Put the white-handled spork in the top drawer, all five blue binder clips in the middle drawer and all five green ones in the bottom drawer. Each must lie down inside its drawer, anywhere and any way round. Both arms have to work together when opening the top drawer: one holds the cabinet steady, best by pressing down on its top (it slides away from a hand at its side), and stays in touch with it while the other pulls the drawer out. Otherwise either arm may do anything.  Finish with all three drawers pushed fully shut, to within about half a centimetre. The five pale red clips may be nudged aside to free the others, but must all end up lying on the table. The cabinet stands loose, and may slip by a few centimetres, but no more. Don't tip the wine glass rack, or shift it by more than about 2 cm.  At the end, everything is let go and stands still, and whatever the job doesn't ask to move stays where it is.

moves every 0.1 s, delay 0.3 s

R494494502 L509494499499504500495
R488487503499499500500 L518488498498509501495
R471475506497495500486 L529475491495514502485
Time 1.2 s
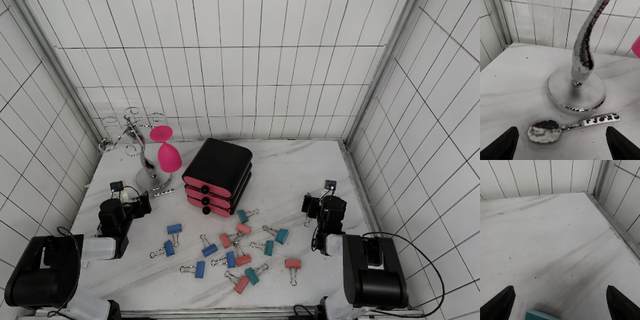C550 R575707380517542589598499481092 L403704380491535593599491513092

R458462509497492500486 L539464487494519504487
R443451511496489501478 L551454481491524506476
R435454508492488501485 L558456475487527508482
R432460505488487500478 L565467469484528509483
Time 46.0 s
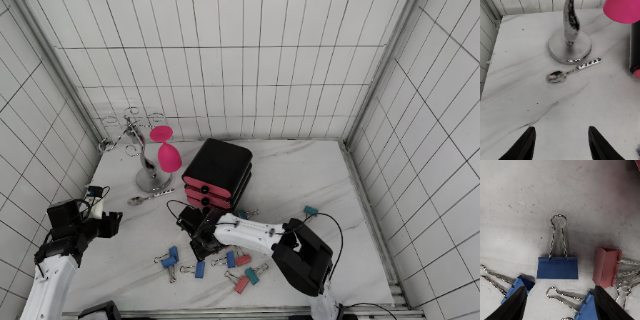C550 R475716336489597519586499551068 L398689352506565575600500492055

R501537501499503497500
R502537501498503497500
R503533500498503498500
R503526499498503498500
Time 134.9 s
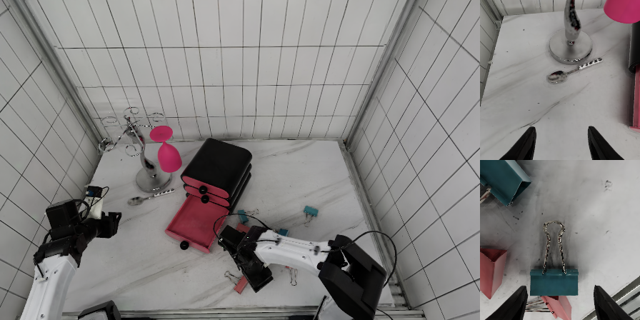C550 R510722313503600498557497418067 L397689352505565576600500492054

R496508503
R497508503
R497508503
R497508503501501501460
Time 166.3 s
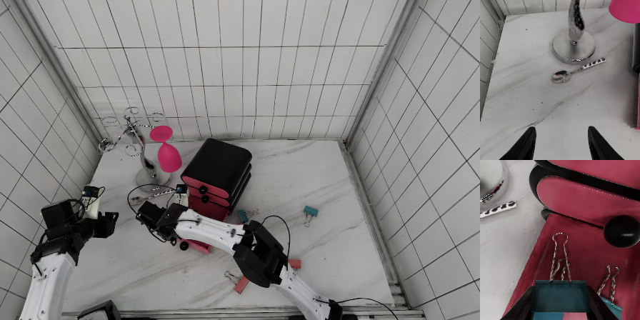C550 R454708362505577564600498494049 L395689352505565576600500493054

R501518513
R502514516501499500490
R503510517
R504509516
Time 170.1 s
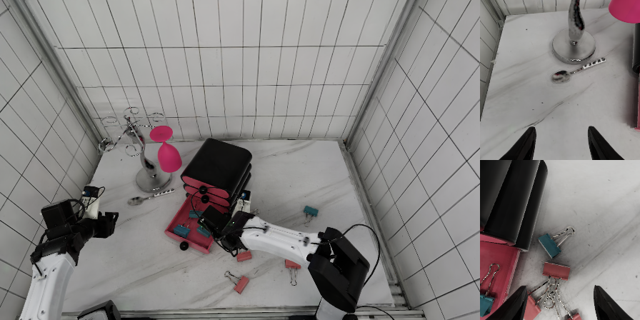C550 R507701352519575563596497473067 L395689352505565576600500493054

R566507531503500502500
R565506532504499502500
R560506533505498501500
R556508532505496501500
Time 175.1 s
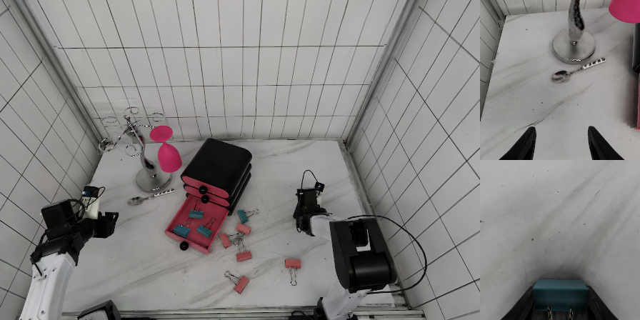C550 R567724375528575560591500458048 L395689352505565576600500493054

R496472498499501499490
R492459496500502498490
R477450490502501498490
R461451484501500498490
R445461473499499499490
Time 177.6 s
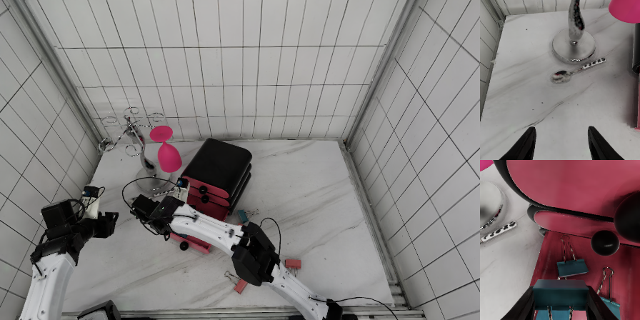C550 R454701364511574566598502481049 L395689352505565576600500493054

R505502501499500498490
R505502501
R504502499
R504502498
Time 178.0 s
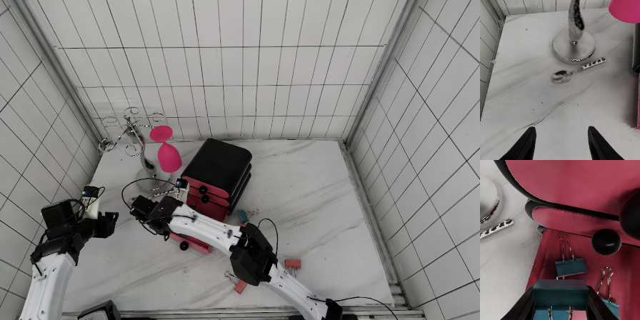C550 R454702364513575565598499482049 L395689352505565576600500493054

R505503498499500497490
R505502498499500497490
R505503498499500497490
R505503498499500497490
R505503498499500497490
R505502498499500497490
R505503498499500497490
R505502498499500497490
R505502498499500497490
R505502498
R505503500499499498490
R504504502499499499490
R505509503
R504508504
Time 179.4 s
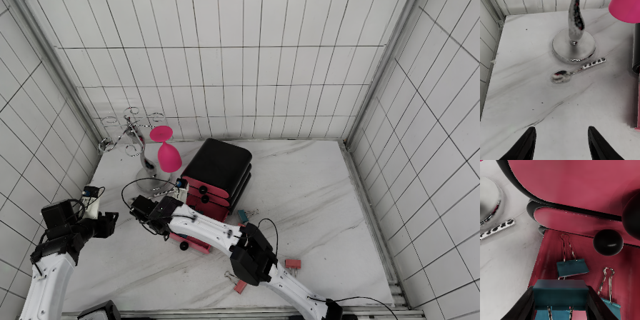C550 R454702364512574566598500482049 L395689352505565576600500493054

R504511503
R501509502501500503490
R498503502502500504490
R497501501502499504490
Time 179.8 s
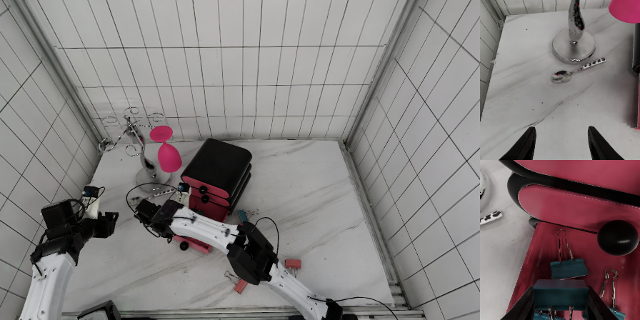C550 R456711365515575564598495483049 L395689352505565576600500493054

R499503499
R500506498
R501506497
R502506496
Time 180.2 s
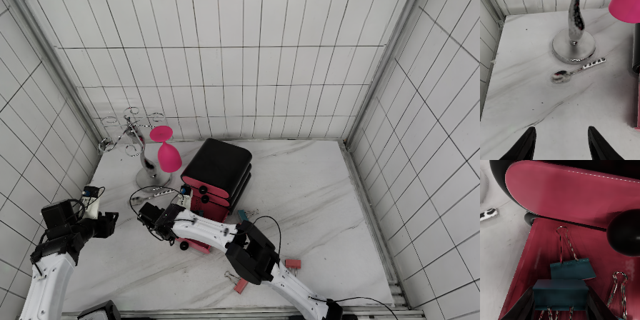C550 R455714365513574566598498482049 L395689352505565576600500493054

R503506495497500498490
R504507494497500497490
R504507494497500497514
R504506495497500497512
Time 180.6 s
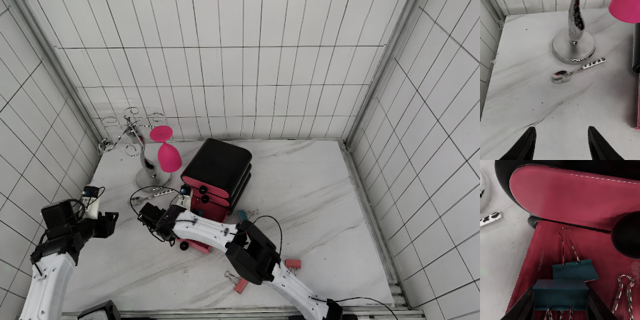C550 R455714366512573567598501482049 L395689352505565576600500493054

R504506495497500498510
R504506496497500498500
R504506496498500498500
R504505497498500498500
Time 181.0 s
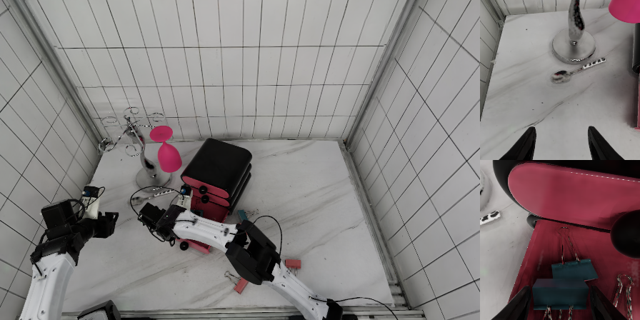C550 R455714366512573567598500482060 L395689352505565576600500493054

R506496495497500497500
R507486495497500497500
R506477494497500496500
R504469495498500497500
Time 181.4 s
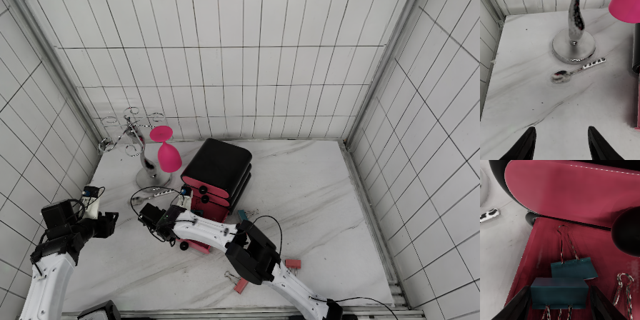C550 R455715366512574566598500482060 L395689352505565576600500493054

R504472496498500497500
R507482496497501495500
R509492495497496497500
R509498495497491499500
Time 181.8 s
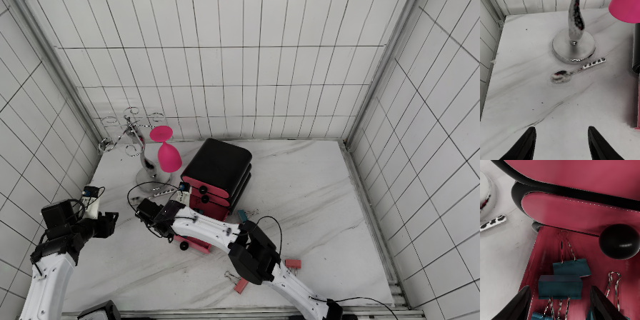C550 R455707366511574566598500483060 L395689352505565576600500493054

R516497491497480499500
R514477492500471505500
R516459493504460509495
R512451493506452512495
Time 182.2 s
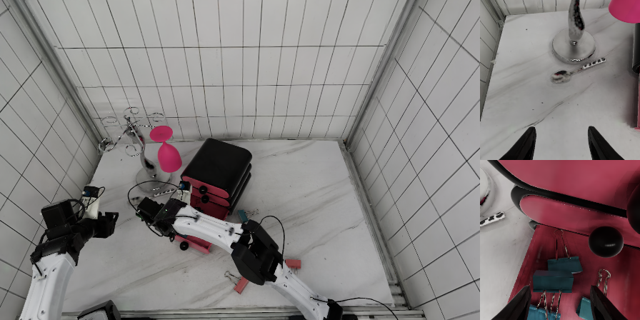C550 R458708363512576563599494488060 L395689352505565576600500493054

R510454492506445511494
R508459490506441509500
R509465486506439507495
R511468481506437505500
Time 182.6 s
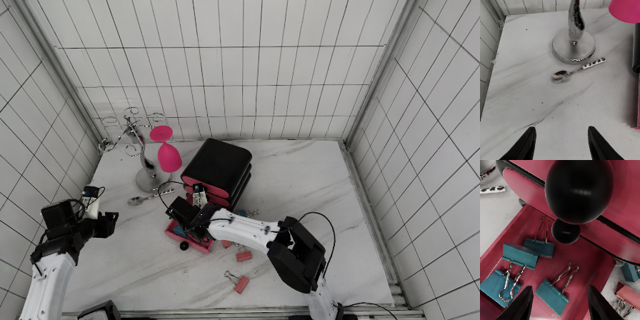C550 R471702359489579561598496522055 L395689352505565576600500493054

R516473472503436504495
R521479464500436502500
R522475461500435502495
R522471459501435503500
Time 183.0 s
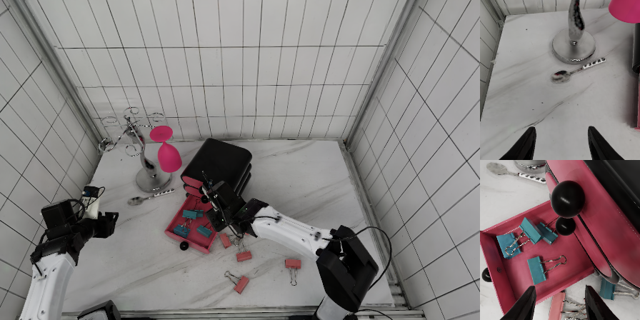C550 R481694357457577547574501567049 L395689352505565576600500493054

R521476468500438506500
R523489475498442506500
R527516488495451504500
R530530497493459504500
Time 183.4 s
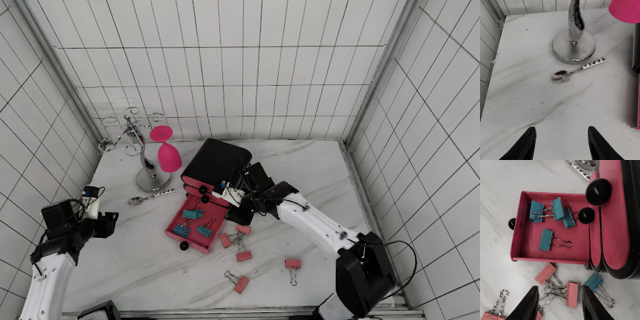C550 R491686354439577519529499596044 L395689352505565576600500493054

R532535512494468505500
R531535524496474507500
R529537529497479507500
R526539528497481507500
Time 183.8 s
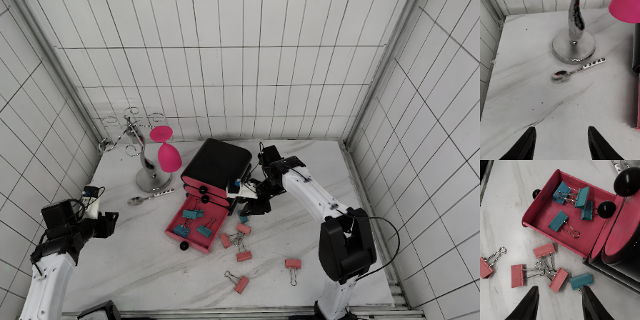C550 R501691358437577491487502599044 L395689352505565576600500493054

R519534518497485507500
R513529511496488506500
R506518498495492505500
R501510494495494504500
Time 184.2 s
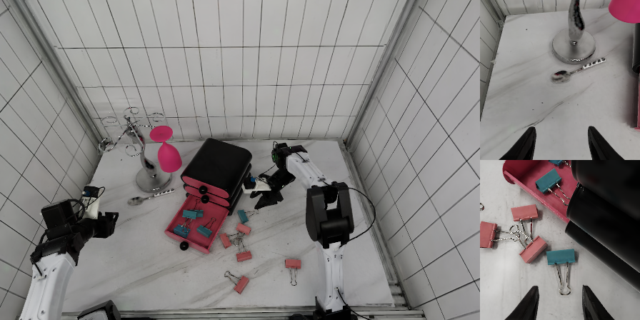C550 R512707373439576480470501595044 L395689352505565576600500493054

R498503489495496503500
R498500489494498502500
R497500490495499501500
R497500491496499500500
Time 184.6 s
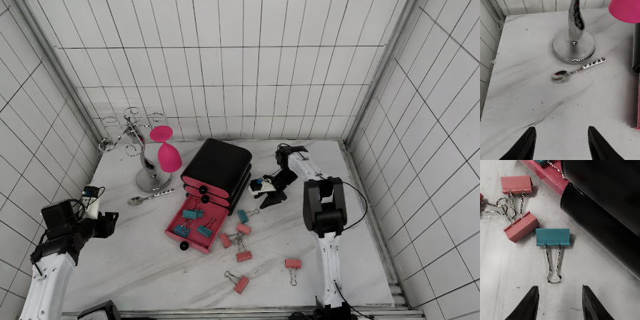C550 R516715377439575476462498593044 L395689352505565576600500493054

R497500490496499500500
R497500490495499501500
R496499489494499501500
R496499489494500501500
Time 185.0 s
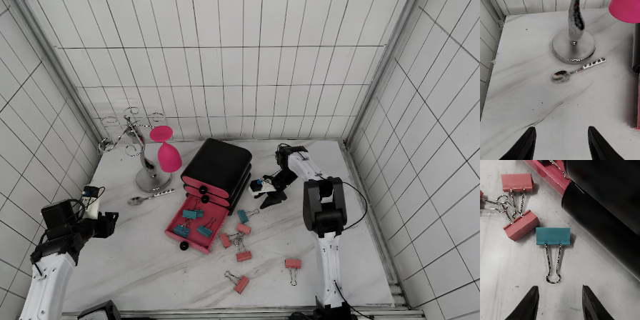C550 R516715378439576477461497592044 L395689352505565576600500493054

R496499489494500501500
R496499489494500501500
R496499488494500501500
R496499488494500501500
R496499488494500501500
R496498489494500501500
R496497489494500501500
R496497488494500501500
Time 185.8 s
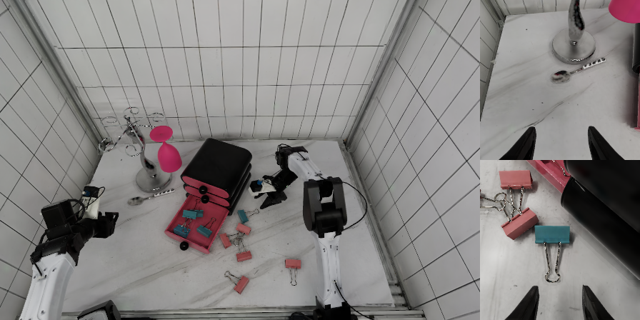C550 R516716378439576477461497592044 L395689352505565576600500493054

R496497488494500501500
R492500488494500502500
R489504487495500503500
R485509485494500503500
R483511484493500504500
R483512485493501504500
R484516485492502504500
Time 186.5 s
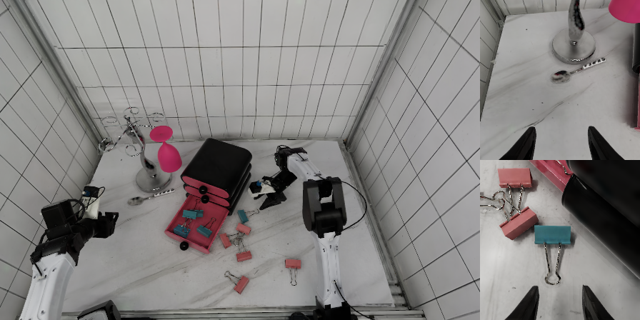C550 R516718377440576476460497592044 L395689352505565576600500493054

R486516485492502504500
R488513487492502504500
R489511489493502504495
R490510489492502503495
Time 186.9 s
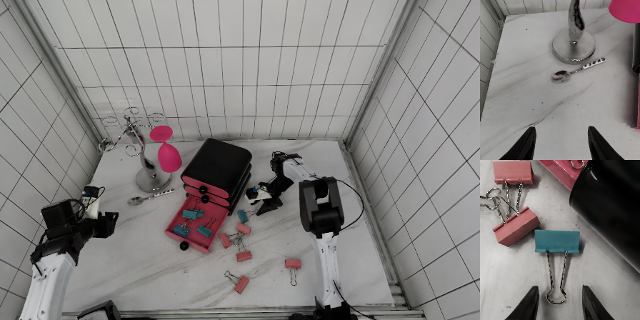C550 R513723374440576475459498591044 L395689352505565576600500493054

R492511489493502502500
R494511489494501501500
R495511489494500500500
R498511490495499499500
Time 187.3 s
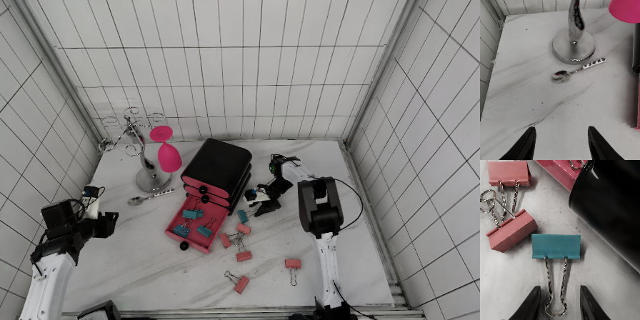C550 R511724374438575475461498592039 L395689352505565576600500493054

R498511490495499498462
R498511490495499498462
R498511490495500498482
R498511490495500498481
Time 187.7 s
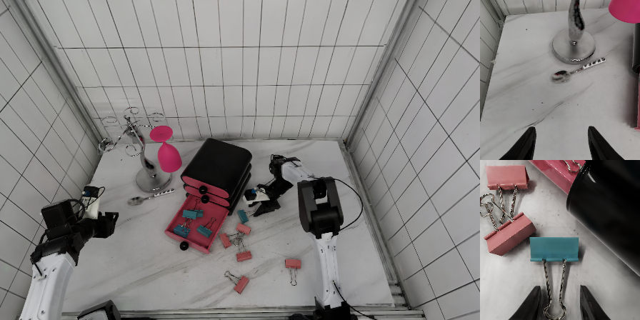C550 R511724374437574476462498592029 L395689352505565576600500493054

R498511490495499498481
R504506491494499497490
R510500492494499497490
R515490494495499496490
R517481495496499496490
R516471485493505496490
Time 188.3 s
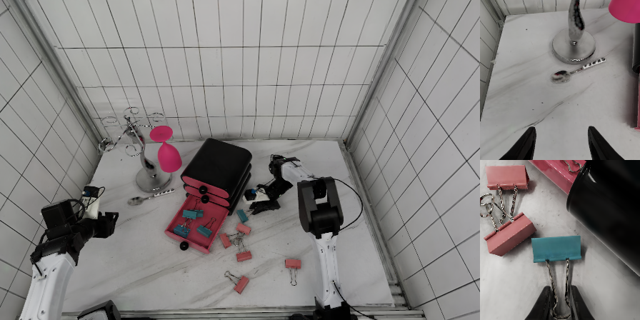C550 R511724374437574476461498592020 L395689352505565576600500493054

R514462474490510495490
R503447464495520495490
R494433462501528494490
R487429456503539493490
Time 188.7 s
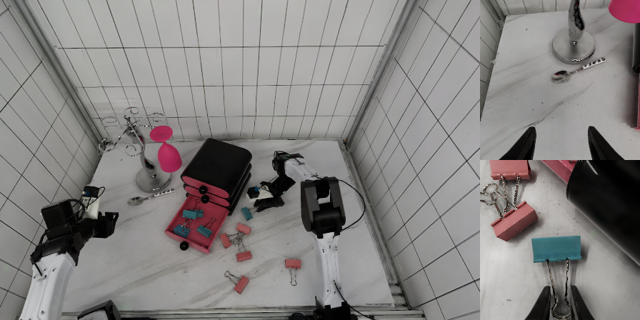C550 R515722375441577477462499593020 L395689352505565576600500493054

R481431456503546493490
R476448453499553496490
R473461454496559499490
R467479464494562503490
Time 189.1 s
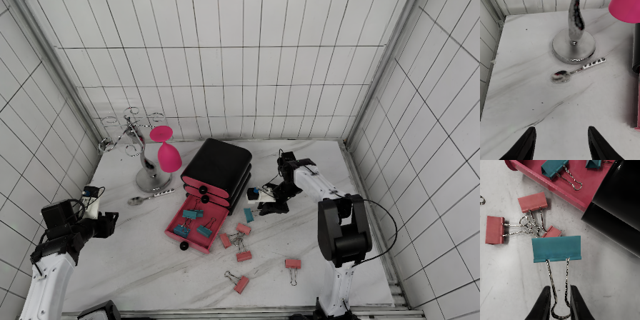C550 R516703361444583495487497599020 L395689352505565576600500493054

R462489475495565506490
R460499494497568508490
R460505508499571508490
R457506522502572509490
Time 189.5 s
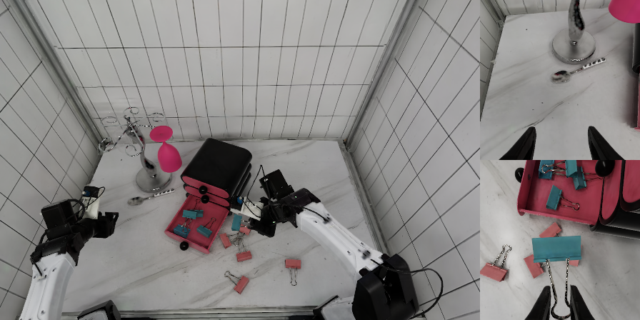C550 R505691343452585521531495595020 L395689352505565576600500493054

R454506532504572509490
R459504531507570507490
R468503524508568504490
R476507517507565502490
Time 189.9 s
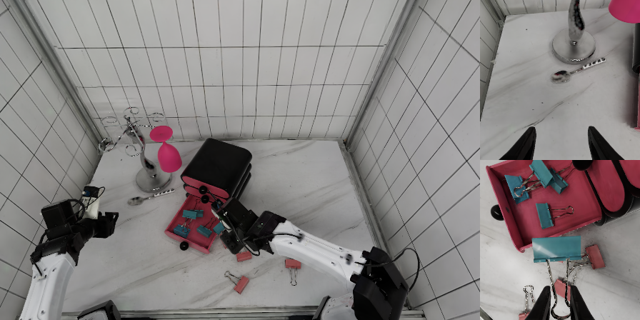C550 R490696339471587540577496564020 L395689352505565576600500493054

R479510514507563500490
R488512511506554498490
R497512507505546497490
R512509502504533495490
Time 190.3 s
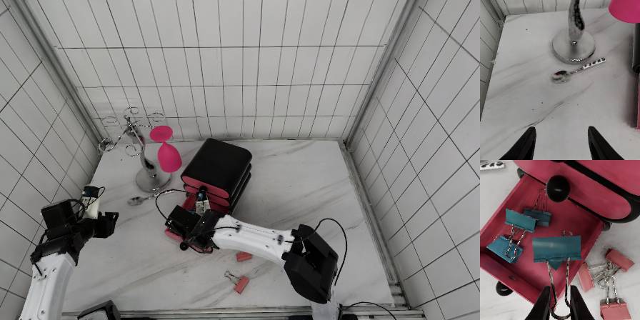C550 R472700347498584554600497508020 L395689352505565576600500493054

R518505500503523494490
R520501498502513493490
R515498498502508494490
R511498500501504497490
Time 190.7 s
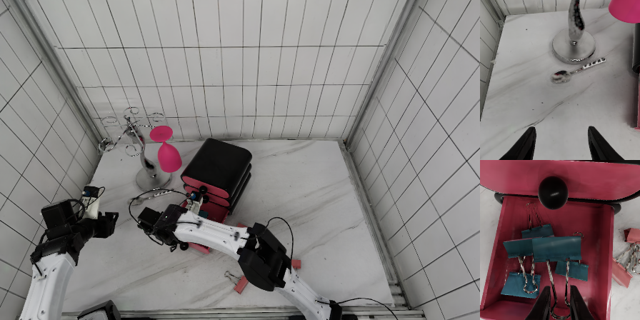C550 R464705350518583553595500467020 L395689352505565576600500493054

R508500501500503498490
R507501501
R506500499
R506500499
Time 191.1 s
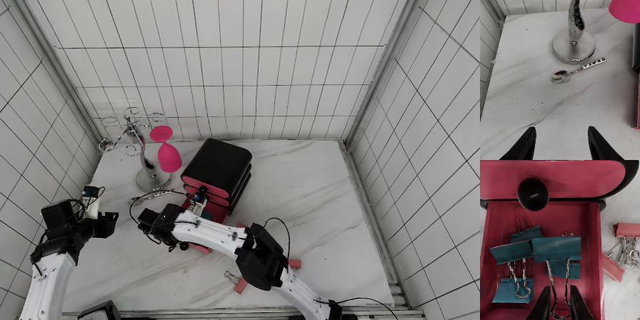C550 R466705350523582552592499461020 L395689352505565576600500493054

R506500499
R506500499
R506500499
R506500499
R505500499
R504500500
R502500500
hold
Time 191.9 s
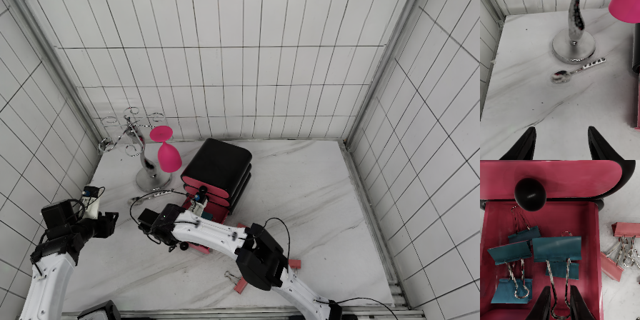C550 R467705349524582551592499460020 L395689352505565576600500493054

hold
hold
hold
R500502504502499500490
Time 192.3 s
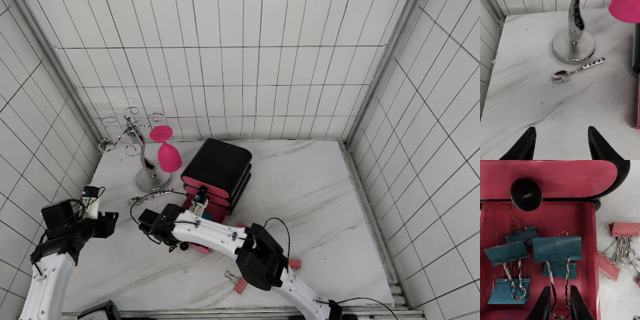C550 R467705349525582551591498459020 L395689352505565576600500493054

R500503508502499501490
R501509509
R502512509
R501518507
R499522505502498500490
R497522503502497500490
R497521502501497500490
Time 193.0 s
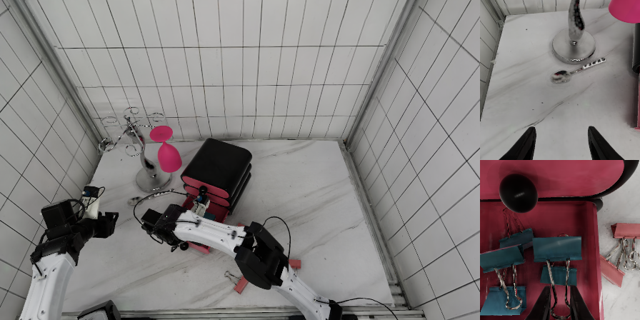C550 R468709351525582551591498458020 L395689352505565576600500493054

R496515502
R496511501
R496507501
R498506500
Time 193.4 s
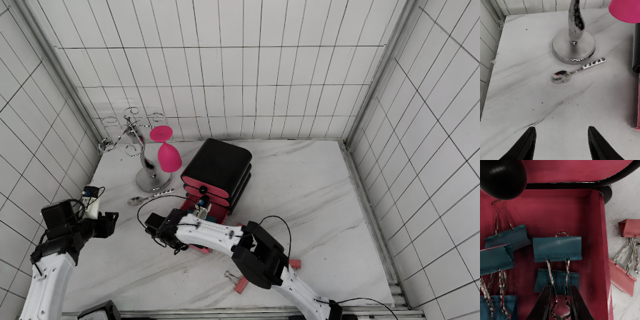C550 R469715351525582551591498459020 L395689352505565576600500493054

R499505500501498499490
R499503500
R500503500501498500514
R500503500500498499514
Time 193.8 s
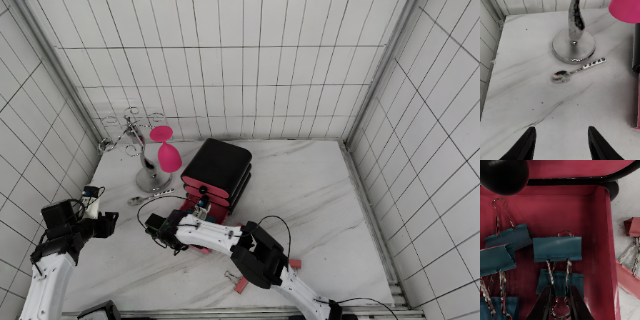C550 R468716351524582551591499459020 L395689352505565576600500493054

R500503500500498499512
R499503499
R499503498
R499503498
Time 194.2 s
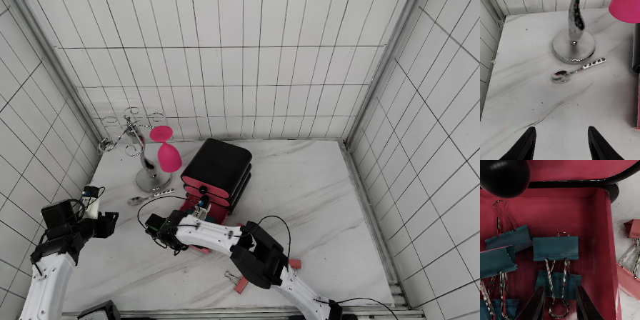C550 R468716352525581553591499459032 L395689352505565576600500493054

R500493497
R502483495498499499500
R500473491
R497464488498499501500
R497470487498498500500
R500479486497498498500
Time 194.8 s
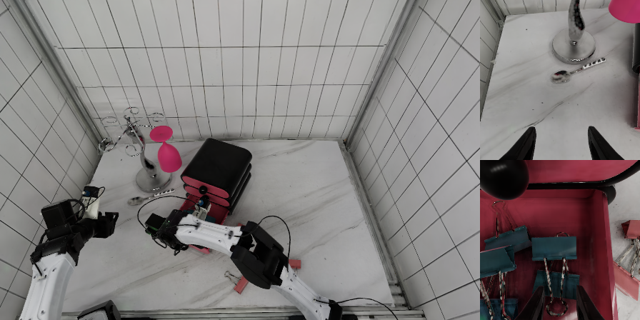C550 R468714352525581552591498459032 L395689352505565576600500493054

R501479486501497498500
R500476486506496498500
R497476475511492495484
R496473465514488493484
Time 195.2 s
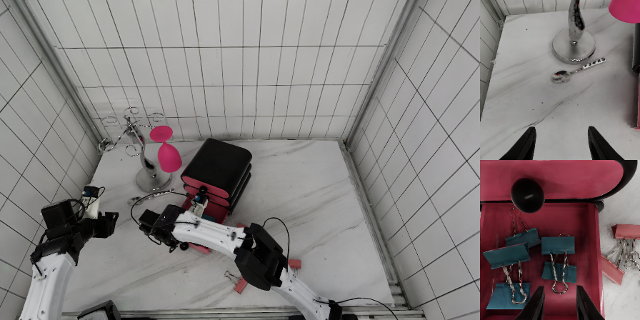C550 R467706350525581552591498460032 L395689352505565576600500493054

R488474458520482495482
R480476459526478499490
R482493470529478502490
R484507481529478504500
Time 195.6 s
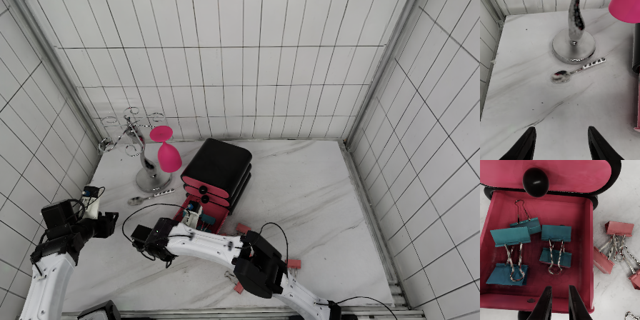C550 R465704341525575561595494468014 L395689352505565576600500493054

R488517495526482505500
R488518504522486507500
R485506508517490510500
R485495508512493511500
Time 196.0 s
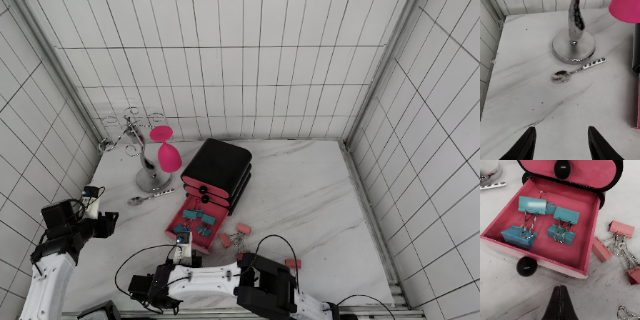C550 R464708328512558581599491491000 L395689352505565576600500493054

R485486506508496510500
R489483504505497508500
R493486502502499506500
R497491502500499503500
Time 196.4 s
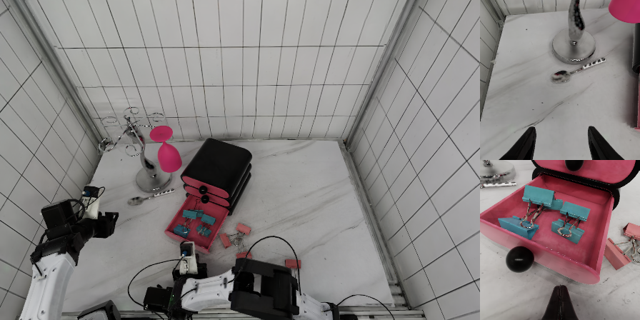C550 R464717330504547588600493500000 L395689352505565576600500493054

R498492501
R498492500
R498492500
R498492500
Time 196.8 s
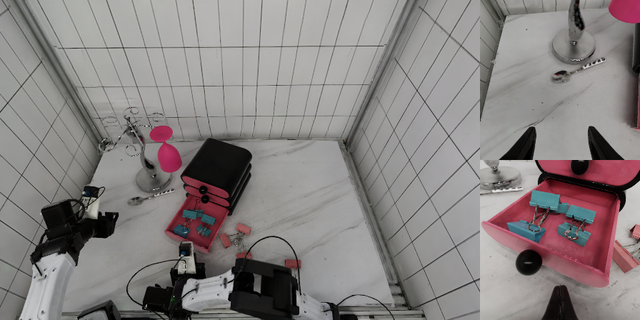C550 R462716330501545589600495501000 L395689352505565576600500493054

R498492500
R498491500
R498492500
R499493500
R499495500
R500496500
R500496500
R500495500
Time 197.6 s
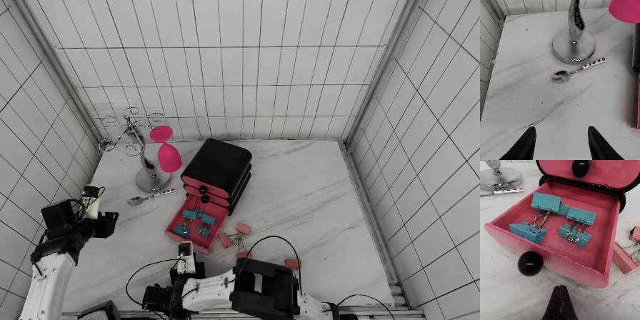C550 R462715330501545589600496502000 L395689352505565576600500493054

R500496500
R500496500
R500496500
R500496500
R500496500
R500496500
R500498500
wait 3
R499500500496501500514
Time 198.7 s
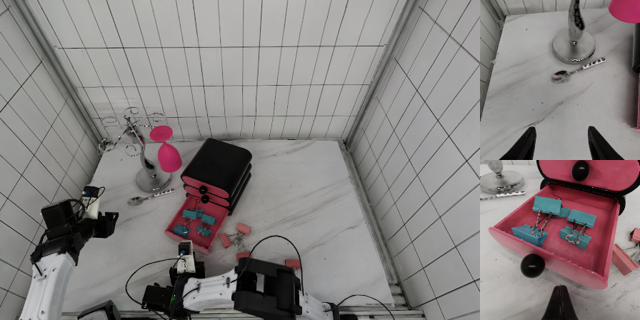C550 R461714330500545589600497502000 L395689352505565576600500493054

R497499500494501499508
R492489501492503500516
R488481501491504500509
R485473501490506500527
R487473500488506497521
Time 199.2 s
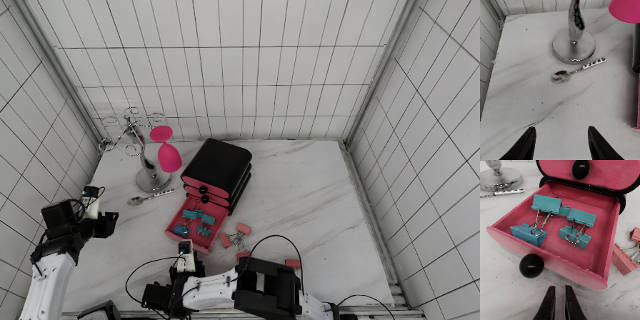C550 R461713331501547588600496501011 L395689352505565576600500493054

R491480503487507495527
R496489506486507492517
R504504519485506490517
R508515531484505489509
